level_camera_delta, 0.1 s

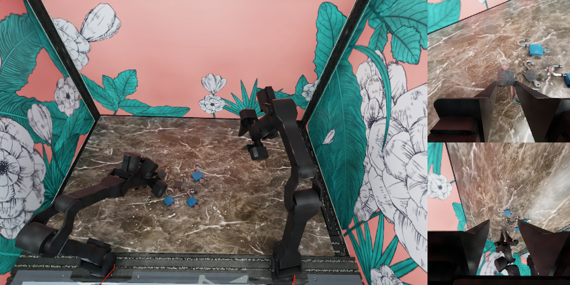R 120 624 521, -41 88 22, 20 33 -92, 51. L -220 817 484, 43 71 56, 77 5 -64, 29. Camera 876, 2 77 64, 100 -2 0

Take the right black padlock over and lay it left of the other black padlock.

R500500500500500500499 L475517479497489496471
